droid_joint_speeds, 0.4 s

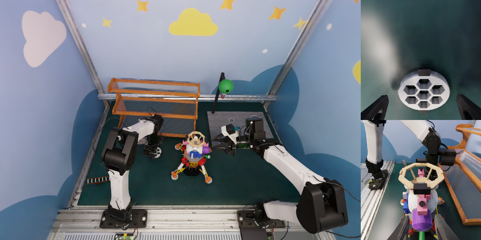R joints 11 73 50 -17 -67 -40, 260 -91 241, 10 96 -26, 99 -11 0, 33. L joints -17 115 77 -53 0 -88, 339 201 25, -1 1 -100, 94 -33 -1, 92. Camera -138 74 882, 64 -2 -77, 0 -100 2

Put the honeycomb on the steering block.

[0.00, 0.00, 0.00, 0.00, 0.00, 0.00, 0.63, 0.00, 0.00, -0.03, 0.03, 0.00, 0.00, 0.00]
